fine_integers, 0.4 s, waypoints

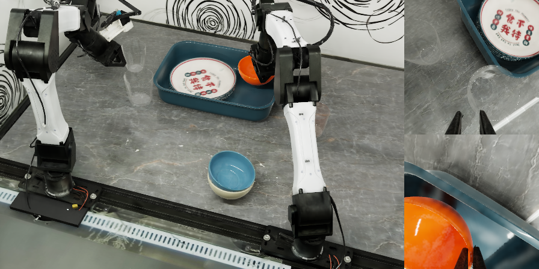R 486 -82 83, 18 9 -98, -85 -49 -20, 5. L 367 300 136, 48 -36 -80, -47 -87 11, 20. Camera -765 -302 1089, 68 22 -70, 31 -95 0
48625,-8157,8293,-25738,14801,-1675,508,36715,30002,13560,26830,-6266,8426,1981

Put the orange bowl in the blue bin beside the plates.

48263,-8365,6714,-25988,14935,-1483,198,36729,29981,13538,26826,-6250,8414,2056
